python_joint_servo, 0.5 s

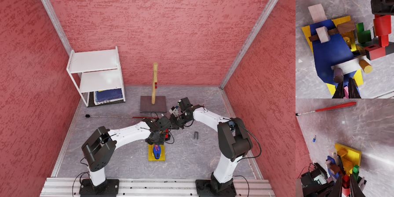R joints 21 106 70 -38 -40 26, 317 -69 87, -3 66 -75, 0 -75 -66, 13. L joints -54 103 74 -47 0 -41, 224 -3 80, 13 -19 -97, -23 -96 15, 8. Camera -116 57 901, 63 0 -77, 1 -100 1
right.servo_j([0.370, 1.850, 1.214, -0.662, -0.691, 0.454])
right.gripper.move(0.013)
left.servo_j([-0.945, 1.798, 1.289, -0.822, -0.002, -0.720])
left.gripper.move(0.008)

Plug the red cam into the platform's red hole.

right.servo_j([0.374, 1.883, 1.180, -0.559, -0.742, 0.429])
right.gripper.move(0.000)
left.servo_j([-0.941, 1.818, 1.290, -0.828, 0.005, -0.715])
